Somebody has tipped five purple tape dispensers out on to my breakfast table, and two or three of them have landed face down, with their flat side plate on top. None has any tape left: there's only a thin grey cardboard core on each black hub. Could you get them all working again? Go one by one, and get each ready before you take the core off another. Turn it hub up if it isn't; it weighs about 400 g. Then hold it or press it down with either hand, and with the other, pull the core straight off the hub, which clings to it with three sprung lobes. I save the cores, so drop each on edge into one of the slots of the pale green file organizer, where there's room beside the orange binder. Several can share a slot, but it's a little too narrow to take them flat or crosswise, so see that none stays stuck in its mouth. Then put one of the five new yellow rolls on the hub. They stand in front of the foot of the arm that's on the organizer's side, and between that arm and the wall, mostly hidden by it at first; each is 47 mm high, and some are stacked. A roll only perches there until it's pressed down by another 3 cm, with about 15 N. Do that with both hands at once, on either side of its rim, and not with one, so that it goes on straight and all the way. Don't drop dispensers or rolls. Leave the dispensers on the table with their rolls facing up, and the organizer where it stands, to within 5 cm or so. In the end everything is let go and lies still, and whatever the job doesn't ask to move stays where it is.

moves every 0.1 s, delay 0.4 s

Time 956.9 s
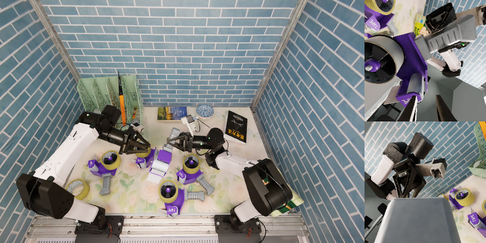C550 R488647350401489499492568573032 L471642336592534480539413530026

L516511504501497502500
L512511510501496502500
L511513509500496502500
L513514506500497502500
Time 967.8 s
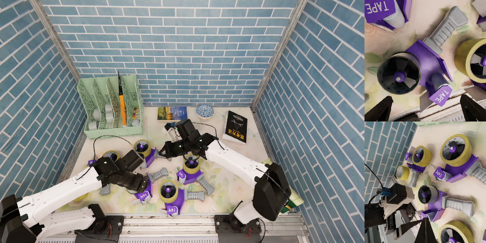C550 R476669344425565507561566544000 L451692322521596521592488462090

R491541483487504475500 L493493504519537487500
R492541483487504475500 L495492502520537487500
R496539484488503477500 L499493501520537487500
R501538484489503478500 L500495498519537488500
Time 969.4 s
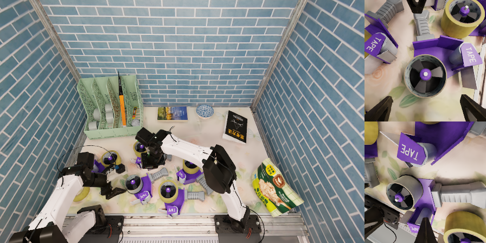C550 R463694338466593489590536524000 L436697324563575521535497406090

R502502498 L502497501
L501498500
hold
hold
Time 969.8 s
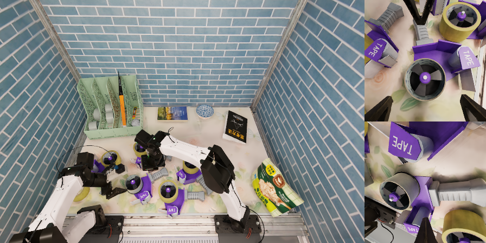C550 R464696336470595487592532524000 L437695325566572522534498406090

hold
R499505500 L502506502
R498511500 L505511504
R496522500 L509521505
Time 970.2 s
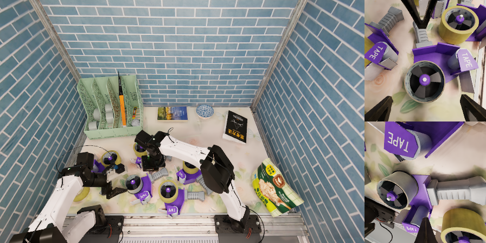C550 R465697336471595486592532524000 L438695325566571522533498406090

R496532498 L512527507
R498536497 L508529509
R498532498 L504527511502497501500
R497524500 L502522513503497502500
R497520501 L505517512503498502500
R504523498500501497500 L506518509500497504500
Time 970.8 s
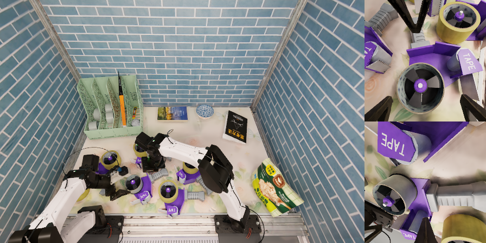C550 R464703336472595486592531524000 L442702324568571520531497405090

R512528495498501493500 L508514510500497503500
R518531492497500490500 L508512509500497503500
R524539490496500486500 L507511509500496503500
R530547488495500483500 L503509508500496503500
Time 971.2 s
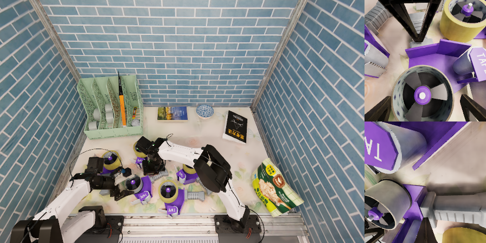C550 R464709336471595486592531524000 L444707326569570521531498405090

R536555486494501480500 L500507507500496503500
R535554487495500480500 L498505506500497502500
R535554487495500480500 L498505504500498502500
R535554487495500480500 L498505503500498502478
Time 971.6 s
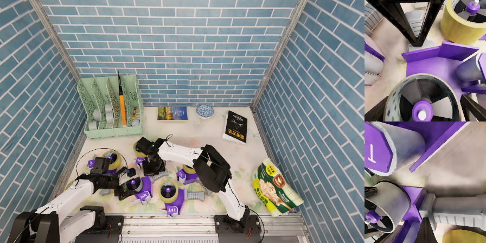C550 R464709336471595486592531524000 L447710327568570521531498405090

R535554487495500480500 L498504503501498502478
R535554487495500480500 L498503501500499502488
R535553487495500480500 L498503501500499502490
R535554487495500480500 L498503501500499502490
